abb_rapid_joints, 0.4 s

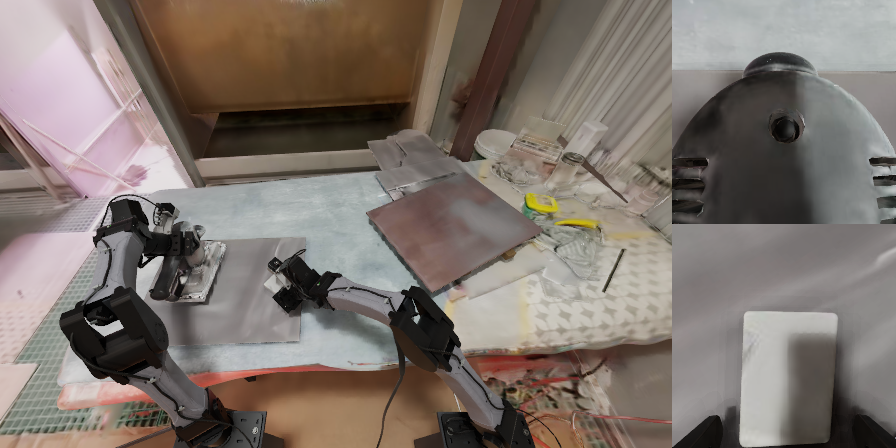R joints 56 137 109 -19 1 0, 353 194 51, 40 55 -73, 81 -58 0, 78. L joints 29 107 98 -51 18 21, 433 500 177, 55 -4 -83, 2 -100 7, 83. Camera -54 19 825, 66 2 -75, 1 -100 -2
T_ROB_R: MoveAbsJ [56.0,136.7,109.0,-18.6,1.1,0.2], vmax, fine, tool0;
T_ROB_R: g_MoveTo 78.4;
T_ROB_L: MoveAbsJ [28.6,107.1,98.1,-50.9,18.1,21.1], vmax, fine, tool0;
T_ROB_L: g_MoveTo 83.0;

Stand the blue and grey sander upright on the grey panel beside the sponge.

T_ROB_R: MoveAbsJ [55.9,123.1,99.9,-23.1,1.8,1.6], vmax, fine, tool0;
T_ROB_R: g_MoveTo 78.6;
T_ROB_L: MoveAbsJ [28.7,104.3,96.2,-44.5,17.2,20.8], vmax, fine, tool0;
T_ROB_L: g_MoveTo 41.8;
